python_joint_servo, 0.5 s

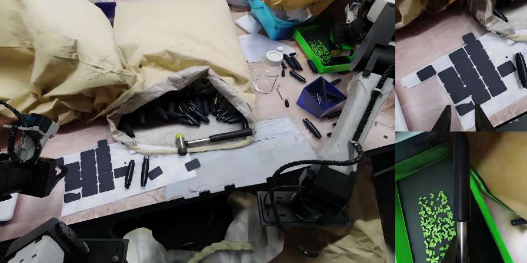R joints -26 144 128 -37 -8 -15, 509 -634 61, 55 -25 -80, -36 -93 5, 11. L joints 38 42 33 -60 22 44, 171 278 97, 47 -19 -86, -38 -92 0, 28. Camera -83 16 553, 53 -12 -84, -20 -98 1
right.servo_j([-0.451, 2.516, 2.226, -0.644, -0.136, -0.262])
right.gripper.move(0.011)
left.servo_j([0.662, 0.733, 0.578, -1.042, 0.381, 0.772])
left.gripper.move(0.028)

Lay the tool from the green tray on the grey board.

right.servo_j([-0.441, 2.384, 2.222, -0.701, -0.132, -0.256])
right.gripper.move(0.000)
left.gripper.move(0.029)
